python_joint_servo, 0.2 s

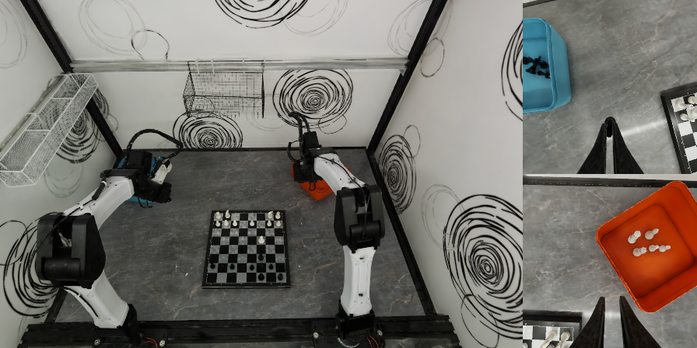R joints 9 121 100 -44 3 7, 503 -233 105, 43 2 -90, 3 -100 0, 18. L joints -2 101 76 -38 7 11, 426 266 118, 43 -14 -89, -26 -96 2, 8. Camera -135 -55 896, 64 -2 -77, -2 -100 0
right.servo_j([0.159, 2.118, 1.754, -0.773, 0.056, 0.116])
right.gripper.move(0.018)
left.servo_j([-0.031, 1.766, 1.318, -0.659, 0.128, 0.190])
left.gripper.move(0.008)

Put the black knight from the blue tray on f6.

right.servo_j([0.101, 2.181, 1.855, -0.774, 0.059, 0.107])
left.servo_j([-0.105, 1.654, 1.232, -0.629, 0.084, 0.133])
left.gripper.move(0.004)
